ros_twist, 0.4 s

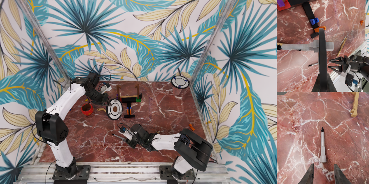R 192 3 51, 30 67 -68, 92 -40 2, 37. L 347 111 209, -2 -57 -82, -31 -77 55, 9. Camera -110 -60 911, 63 -2 -78, 0 -100 2

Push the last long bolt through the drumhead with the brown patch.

right_twist: {linear: {x: 0.001, y: 0.000, z: 0.000}, angular: {x: 0.00, y: -0.01, z: 0.00}}
right_gripper: {position: 0.037}
left_twist: {linear: {x: 0.000, y: 0.000, z: 0.000}, angular: {x: 0.00, y: 0.00, z: 0.00}}
left_gripper: {position: 0.000}
